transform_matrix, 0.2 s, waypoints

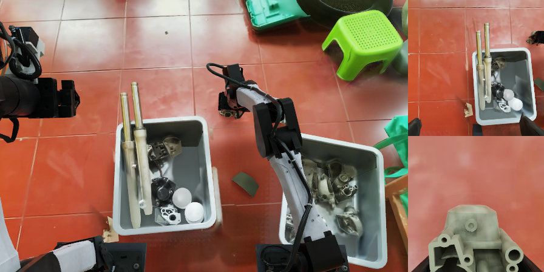R 576 -109 59, 37 -2 -93, -3 -100 1, 72. L 278 296 561, 49 -1 -87, 2 -100 2, 92. Camera -26 4 1056, 43 0 -90, 1 -100 1
right matrix: 0.928 -0.034 0.370 0.576 -0.029 -0.999 -0.020 -0.109 0.371 0.008 -0.929 0.059; gripper: 0.072
left matrix: 0.871 0.022 0.492 0.278 0.030 -1.000 -0.008 0.296 0.491 0.021 -0.871 0.561; gripper: 0.092

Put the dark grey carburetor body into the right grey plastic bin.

right matrix: 0.931 -0.026 0.363 0.576 -0.020 -1.000 -0.020 -0.109 0.364 0.012 -0.931 0.089; gripper: 0.031
left matrix: 0.870 0.022 0.493 0.278 0.030 -1.000 -0.008 0.296 0.492 0.022 -0.870 0.562
